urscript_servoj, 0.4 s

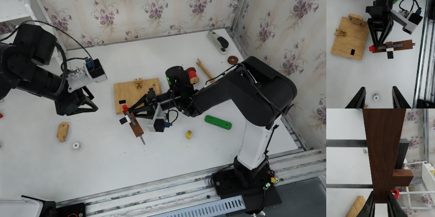R joints 29 104 39 41 -62 -95, 262 10 115, -5 98 -20, 28 20 94, 19. L joints -24 82 85 -74 26 49, 239 114 241, 9 -52 -85, -98 -19 1, 40. Camera -115 -8 712, 52 -12 -84, -21 -98 0
servoj([0.5024, 1.8177, 0.6880, 0.7074, -1.0861, -1.6516]) # right
rq_move(204) # right
servoj([-0.4207, 1.4325, 1.4883, -1.2921, 0.4545, 0.8630]) # left
rq_move(146) # left

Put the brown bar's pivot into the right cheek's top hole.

servoj([0.4208, 1.7719, 0.6739, 0.5091, -1.1987, -1.6219]) # right
rq_move(255) # right
servoj([-0.2315, 1.3259, 1.1512, -0.8822, 0.7341, 1.1749]) # left
rq_move(145) # left
